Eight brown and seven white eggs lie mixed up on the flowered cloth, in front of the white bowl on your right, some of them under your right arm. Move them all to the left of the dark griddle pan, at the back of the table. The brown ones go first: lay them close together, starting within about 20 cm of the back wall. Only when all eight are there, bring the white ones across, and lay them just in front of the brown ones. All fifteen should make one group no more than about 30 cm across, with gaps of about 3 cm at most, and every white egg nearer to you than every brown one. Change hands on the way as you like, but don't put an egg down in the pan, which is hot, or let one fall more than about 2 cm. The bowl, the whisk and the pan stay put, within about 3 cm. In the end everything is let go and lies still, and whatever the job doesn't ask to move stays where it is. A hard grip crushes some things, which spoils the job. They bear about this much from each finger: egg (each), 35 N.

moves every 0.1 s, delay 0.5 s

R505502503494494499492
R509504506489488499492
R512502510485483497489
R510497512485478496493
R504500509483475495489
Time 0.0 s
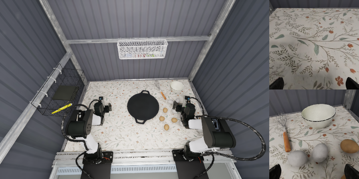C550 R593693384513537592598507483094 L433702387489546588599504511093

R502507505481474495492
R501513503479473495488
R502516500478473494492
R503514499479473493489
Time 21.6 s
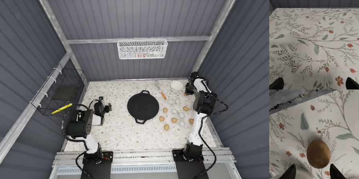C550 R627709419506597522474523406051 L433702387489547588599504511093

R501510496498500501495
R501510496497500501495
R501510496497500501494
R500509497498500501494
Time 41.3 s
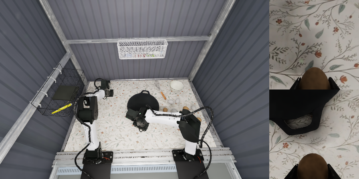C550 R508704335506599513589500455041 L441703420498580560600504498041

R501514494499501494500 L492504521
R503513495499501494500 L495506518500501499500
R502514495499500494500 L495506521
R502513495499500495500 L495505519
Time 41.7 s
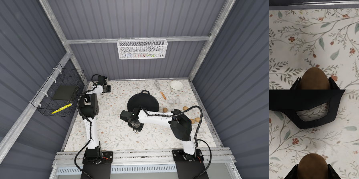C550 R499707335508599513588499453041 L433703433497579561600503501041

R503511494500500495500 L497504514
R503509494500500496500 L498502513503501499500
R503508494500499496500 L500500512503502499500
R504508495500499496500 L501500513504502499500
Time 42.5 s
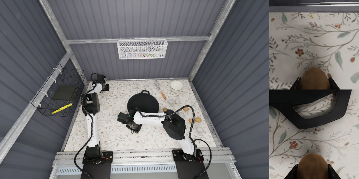C550 R498713335513599510587494452041 L427710441495582558600503504041

R504507496500499496500 L501498509503502499500
R504506495500499496500 L502498508503502499500
R504505496500499497500 L502498508503502499500
R504505496500499497500 L502498508503502499500
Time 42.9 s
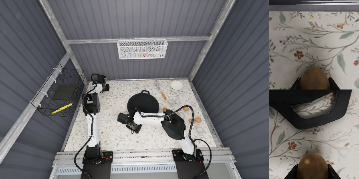C550 R498714334513599510587493452041 L426712442495582557600503504041

R503504496500499497500 L502498507503502499500
R503504496 L502498506
R503503498 L501498504
R502500500 L501498503
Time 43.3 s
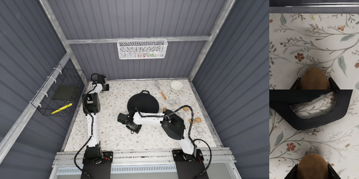C550 R498715334514599510587492452041 L426712443495581558600503504041

R502499500 L500498502
hold
hold
hold
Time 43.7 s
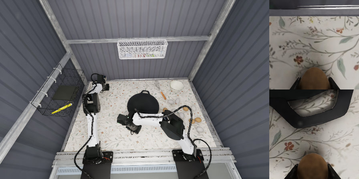C550 R498716333515598510588491453041 L426712444497581559600502503041

hold
hold
hold
hold
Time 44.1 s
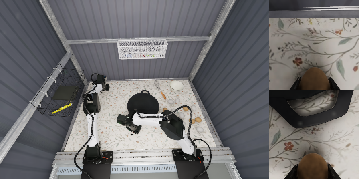C550 R498716333516598511588491453041 L427712445497580560600502502041

R500500500500501500514 L500499500500500500514
R500500500500500500514 L500499500500500500509
R500500500500500500509
hold
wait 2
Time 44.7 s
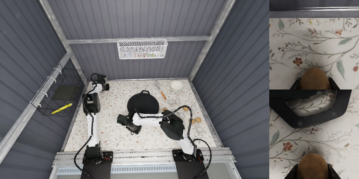C550 R498716333516598510587491453043 L426712445497580560600502502043

hold
R499495500 L500491493
R499491499 L500482486
R498484498 L502472476
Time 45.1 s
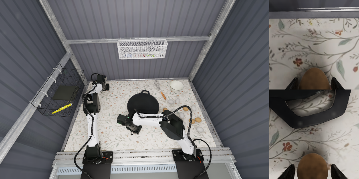C550 R499716333516598510587490452054 L426712445497580560600502502050

R496478498 L503459470501502500500
R496473497 L508450468505504500500
R496471495501501502500 L512451468507505499500
R499470495501503502500 L518464465506506499500
R502467497501505503500 L523477465505507498500
R507468500502507504500 L527486464505507498500
R512471503502508504500 L530488465505507498500
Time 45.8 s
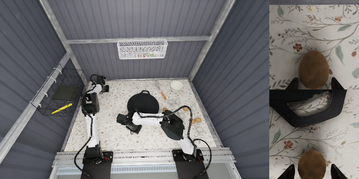C550 R499713333517598510587489452054 L427710438498582557600502501050

R516477506502508504500 L534486466506508498500
R521485507501509503500 L534484468507508498500
R525492509501509502500 L533484467507508498500
R525496511501509502500 L531486466507508498500
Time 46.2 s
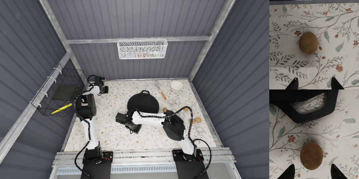C550 R499708332518598510586489450054 L430702426501581559600500498050

R522496511501509503500 L531487465507508498500
R519496512502509505500 L532489465506508498500
R518496512502509505500 L532489465506507498500
R518497512503508505500 L532490465506507498500
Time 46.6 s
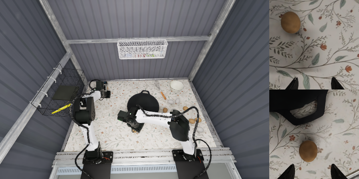C550 R503702333515598510583493444054 L438702413506580560600499491050

R517497512503508505500 L531492463505507497500
R518498512503508505500 L529493463505506497500
R518498513503508505500 L529493463504506497500
R518498513503509505500 L529494462504506496500
